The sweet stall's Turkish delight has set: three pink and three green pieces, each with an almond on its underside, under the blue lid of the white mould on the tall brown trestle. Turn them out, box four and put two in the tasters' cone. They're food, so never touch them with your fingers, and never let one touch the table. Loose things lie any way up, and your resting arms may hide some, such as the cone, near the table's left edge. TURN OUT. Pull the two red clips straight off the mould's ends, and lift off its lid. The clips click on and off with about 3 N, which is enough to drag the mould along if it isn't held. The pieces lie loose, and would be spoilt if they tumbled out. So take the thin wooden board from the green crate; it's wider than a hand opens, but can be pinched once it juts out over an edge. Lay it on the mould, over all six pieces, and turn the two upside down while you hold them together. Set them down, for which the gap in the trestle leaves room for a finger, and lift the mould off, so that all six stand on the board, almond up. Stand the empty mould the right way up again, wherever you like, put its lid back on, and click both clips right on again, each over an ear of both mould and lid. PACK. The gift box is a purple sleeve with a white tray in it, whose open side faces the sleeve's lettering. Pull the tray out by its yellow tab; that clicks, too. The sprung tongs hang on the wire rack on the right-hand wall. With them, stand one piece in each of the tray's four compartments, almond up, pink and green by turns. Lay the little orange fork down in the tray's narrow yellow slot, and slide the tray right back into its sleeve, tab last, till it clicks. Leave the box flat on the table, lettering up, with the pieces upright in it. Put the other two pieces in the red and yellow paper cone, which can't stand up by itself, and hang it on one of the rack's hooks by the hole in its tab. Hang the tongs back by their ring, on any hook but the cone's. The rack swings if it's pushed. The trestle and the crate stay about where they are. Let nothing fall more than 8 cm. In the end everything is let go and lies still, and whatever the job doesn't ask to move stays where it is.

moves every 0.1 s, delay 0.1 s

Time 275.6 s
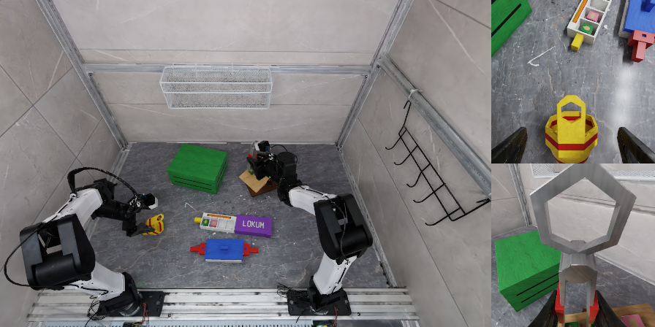C550 R505672406435520574576503565030 L413701352562577514525498403088

R504507501497502498500
R504501502
R505498503
R504497502
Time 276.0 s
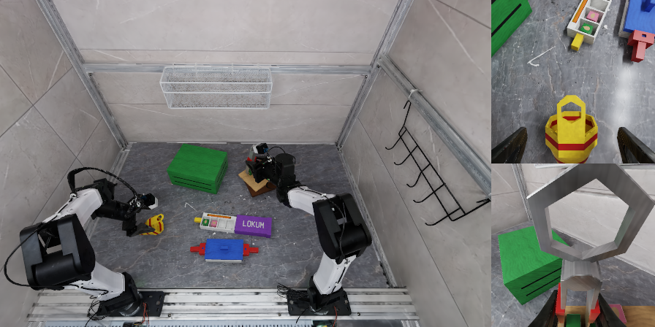C550 R504675405434523572575505566030 L413701352562577514525498403088

R504497502
R504497502
R503497502
R503497502
R503497502
R503497502
R503498502
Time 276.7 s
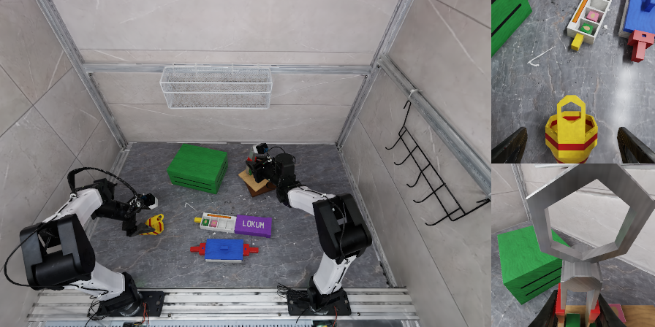C550 R504675405435523572575505566030 L413701352562577514525498403088

R502497501
R501497501
R501498501
R500497501
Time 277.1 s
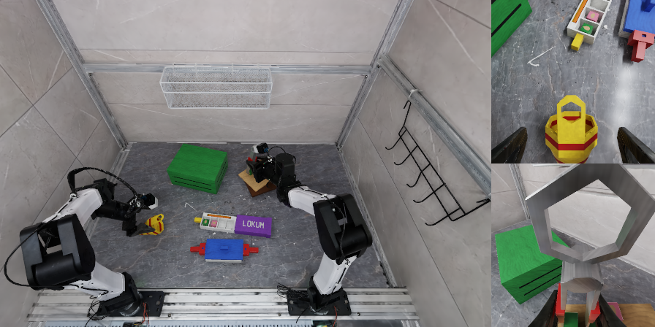C550 R504675405436524573576505565030 L413701352562577514525498403088

R500498500
R499497500
R499498500
R499498500
R499498500
R499498500
R499498500
R499498500501499501492
R499498500501499501492
R498498499501499501493
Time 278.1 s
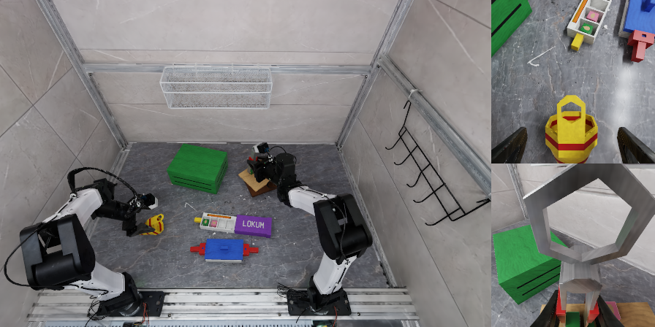C550 R505675406437524574577505564027 L413701352562577514525498403088

R495498498501498501495
R496498498
R496498498
R496498498501498501506
R496498498
R497486499
R497474499
R497463498
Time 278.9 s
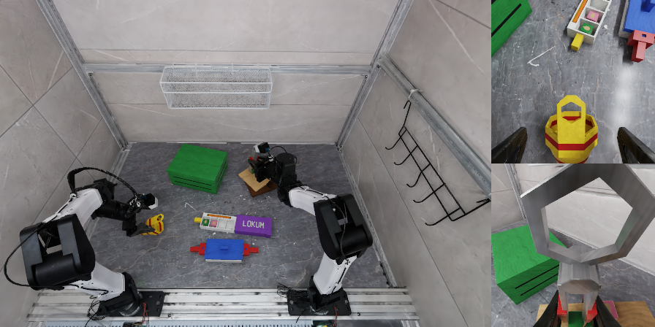C550 R506675406437525574577505564025 L413701352562577514525498403088

R497452496502498501500
R493445487504494502500
R488444480506490502500
R481453468505485502500
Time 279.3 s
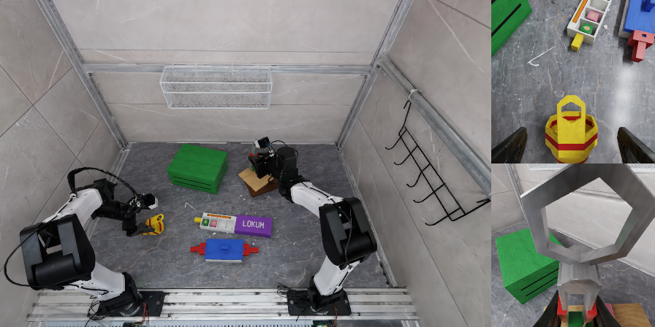C550 R506668405437527573576506564025 L413701352562577514525498403088

R476463460504481501500
R475470461504481501500
R474478458504479501500
R474488456504479501500
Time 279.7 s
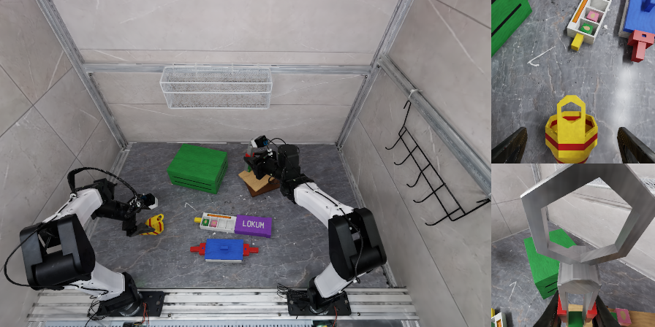C550 R500661396427526563566506575025 L413701352562577514525498403088

R477494459503481501500
R478505460503482501500
R480511463503482502500
R481513465504483502500
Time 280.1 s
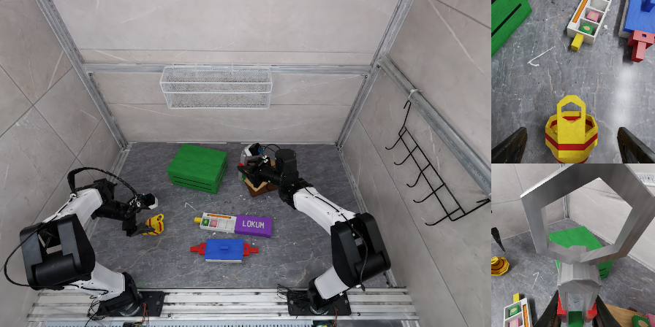C550 R494664386418527550553507584025 L413701352562577514525498403088

R481514468506484503500
R481514471508485504500
R481519472508485504500
R484513480507488503500
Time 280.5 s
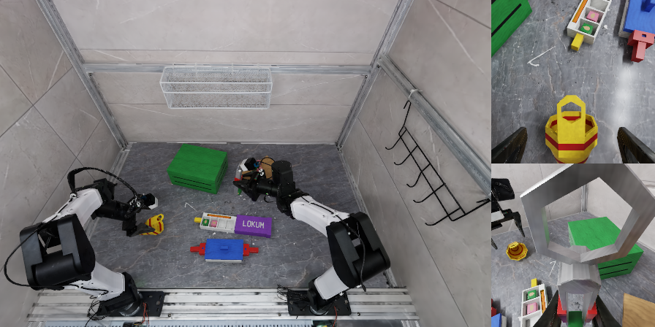C550 R490673377412528539542508590025 L413701352562577514525498403088

R484514480506488503500
R485512480507488504500
R485516479506487504500
R486517480505488503500
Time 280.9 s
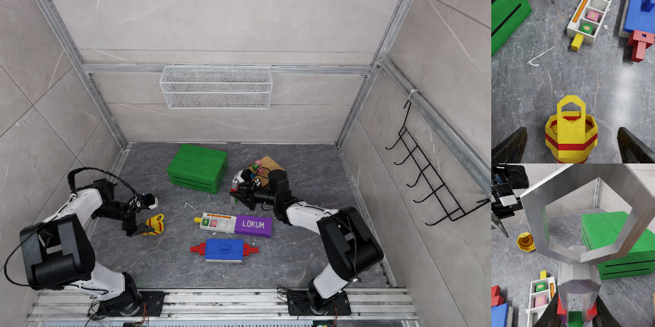C550 R486682371409527531534508594025 L413701352562577514525498403088

R489507485506490503500
R490502488506492504500
R492501490506493504500
R493505491505494503500
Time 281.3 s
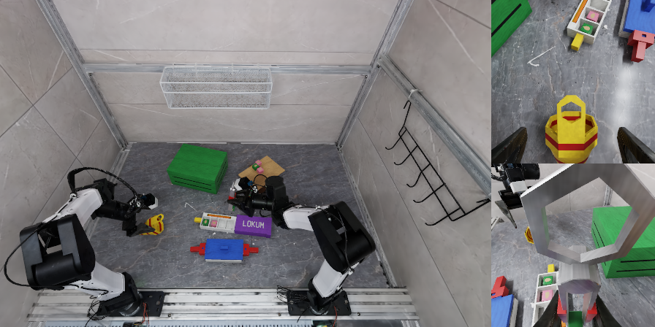C550 R484688368407526525528507596025 L413701352562577514525498403088

R493506491504494502500
R493504492504495502500
R493502492504495502500
R494503492503495502500
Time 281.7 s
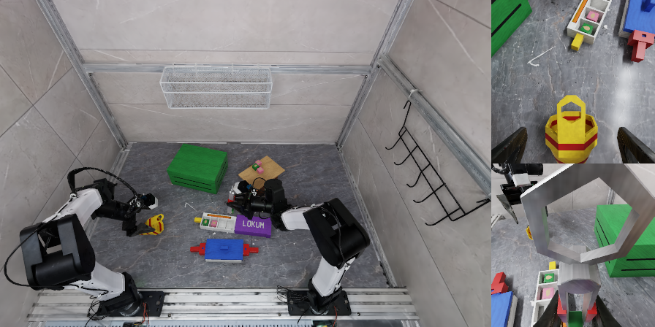C550 R483691367406526523526507596025 L413701352562577514525498403088

R495504492503495502500
R495502493503495502500
R495500493503496502500
R495497493503496502500
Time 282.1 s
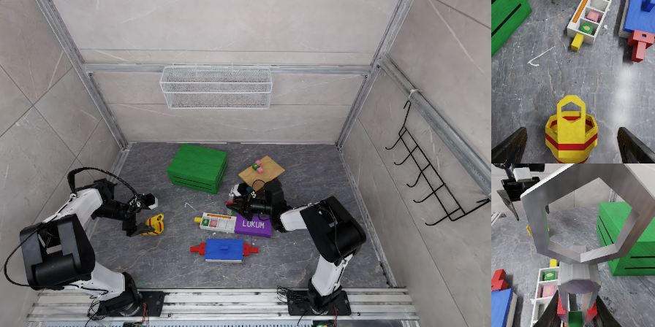C550 R483693366406526522525506597025 L413701352562577514525498403088

R496496493503496502500
R496496494502496502500
R497496495502496502500
R497497495502497502500
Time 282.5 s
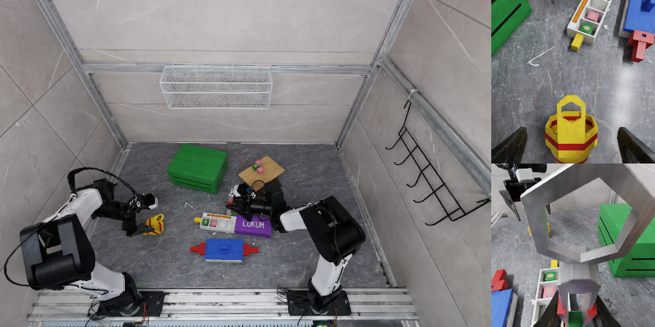C550 R482693366406525522524505597025 L413701352562577514525498403088

R498499496
R499500498
hold
hold
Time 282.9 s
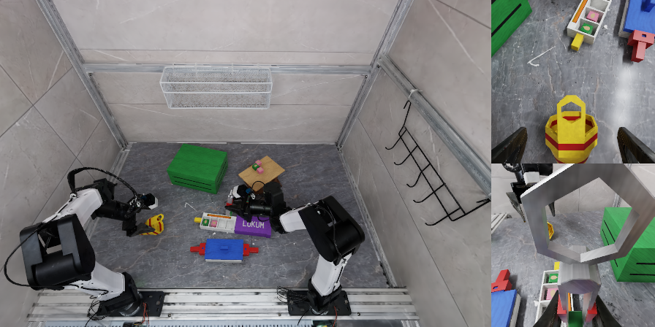C550 R482692364405523520521504598025 L413701352562577514525498403088

hold
R500490501 L498513500
R500480501 L496526499
R500471501 L496534499
R500460502 L497537500
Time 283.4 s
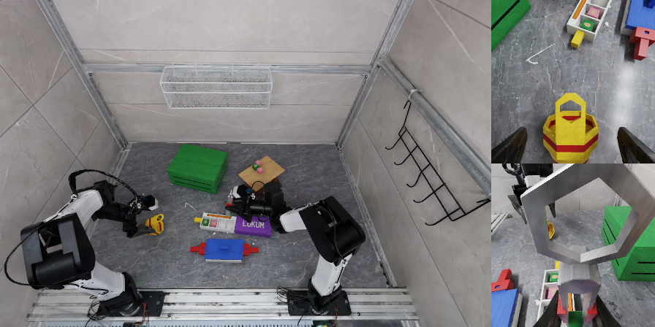C550 R482692364405524519521505598025 L413705351562577514525497403088

R499466503 L497534503
R500479502 L497533505503501502500
R500492501 L497524505503501502500
R500495501 L497514504503501502500
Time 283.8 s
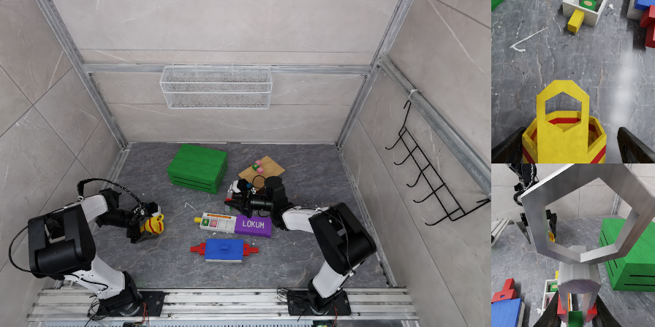C550 R482684364404522520521504598025 L413715351563577513525496403088

R500493501 L497507504503501502500
R500491502 L498505501
R499484509494503503500 L499505500500500501472
R499478516488506507500 L499505498500500500472
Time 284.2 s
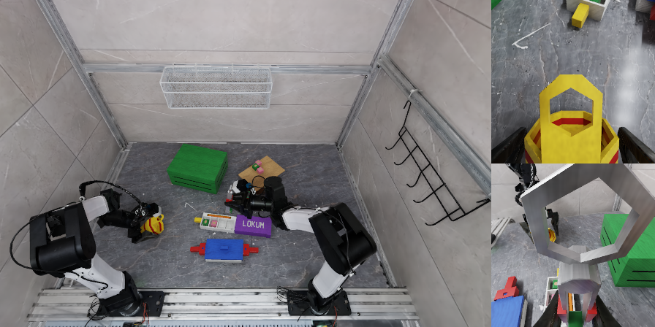C550 R482685364405524519521506598025 L412716352562577515525499403082

R499475521481509509500 L499505498499500500485
R499478521476510511500 L499504498499500500494
R499480522474510511500 L499493498499500500494
R500482525473511511500 L500482498499500500493
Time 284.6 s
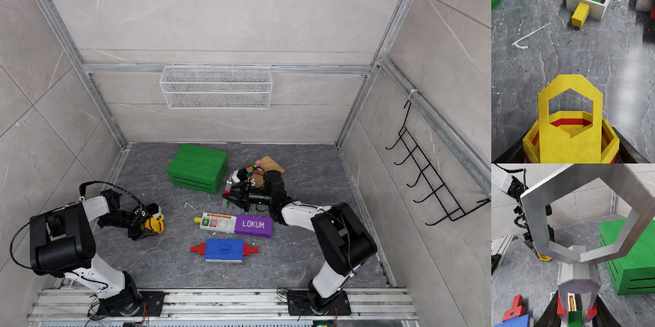C550 R480677368404519520524522595025 L412716352562577515525499403067

R501482527473512511500 L502472498
R500485528472512511500 L503461500500500500504
R500488528471512511500 L511454505500497500500
R500489529471513511500 L520453506498495498500
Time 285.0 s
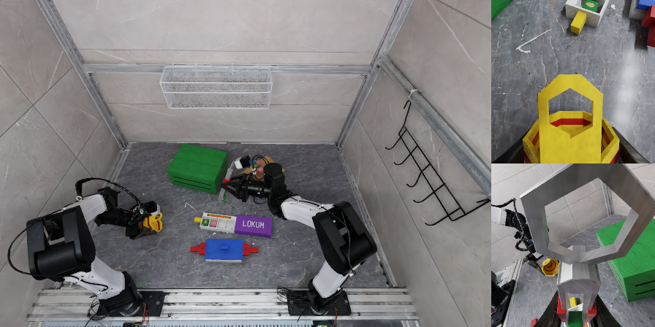C550 R479670374404513524527545585025 L412711352562577515525499403067

R501490528473512510500 L531456506495491496490
R502491526475512509500 L536459507493488495490
R502494524477511508500 L535462508493486494504
R502496523478510507500 L535461511493484493500
